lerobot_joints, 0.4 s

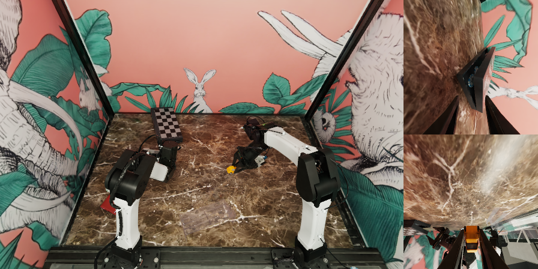R joints 20 116 91 -65 -31 95, 332 -92 92, -16 48 -86, -96 -26 3, 25. L joints -18 116 49 38 -32 -92, 479 239 49, 87 27 -42, 46 -11 88, 44. Camera -124 67 878, 64 -1 -77, 0 -100 2
{"right_j1.pos": 20.3, "right_j2.pos": 115.7, "right_j3.pos": 91.3, "right_j4.pos": -65.1, "right_j5.pos": -30.8, "right_j6.pos": 94.5, "right_grip.pos": 27, "left_j1.pos": -17.9, "left_j2.pos": 115.9, "left_j3.pos": 49.1, "left_j4.pos": 38.0, "left_j5.pos": -31.7, "left_j6.pos": -92.2, "left_grip.pos": 47}

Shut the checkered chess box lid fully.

{"right_j1.pos": 20.8, "right_j2.pos": 113.5, "right_j3.pos": 90.6, "right_j4.pos": -64.3, "right_j5.pos": -32.6, "right_j6.pos": 96.7, "right_grip.pos": 22, "left_j1.pos": -18.5, "left_j2.pos": 113.9, "left_j3.pos": 47.5, "left_j4.pos": 39.2, "left_j5.pos": -33.1, "left_j6.pos": -92.9, "left_grip.pos": 46}
